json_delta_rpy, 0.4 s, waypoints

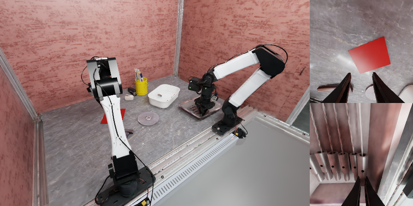R 138 -255 28, 0 -3 -100, -100 -2 0, 11. L 438 218 104, 9 8 -99, 57 -82 -1, 50. Camera -270 375 561, 69 -47 -55, -57 -82 0

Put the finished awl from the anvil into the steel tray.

{"right": {"position": {"x": -0.7, "y": 1.9, "z": -6.1}, "rotation": {"roll": 0.1, "pitch": 0.0, "yaw": 0.1}, "grip": 0.00}, "left": {"position": {"x": 0.0, "y": 0.1, "z": 0.0}}}
